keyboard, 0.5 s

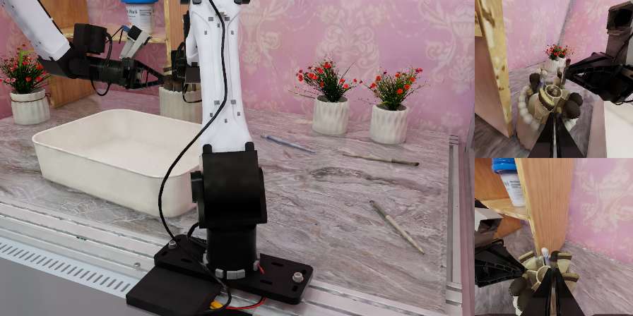R -107 207 1058, -20 17 97, 98 0 20, 6. L -183 247 1074, 99 16 2, 7 -30 -95, 4. Camera 378, 0 39 92, 100 0 0

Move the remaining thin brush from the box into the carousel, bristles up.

R> d1 f1 x1
